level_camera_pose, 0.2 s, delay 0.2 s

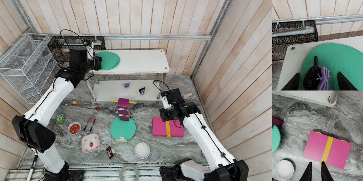R 171 691 392, -11 89 44, 97 -1 26, 17. L -225 502 634, 10 36 93, 99 1 -12, 65. Camera 882, 1 78 63, 100 -1 0
R543673348489589544597499526017 L444625408510536593599501488065

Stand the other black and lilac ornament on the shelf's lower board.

L443626409512537592599501487060
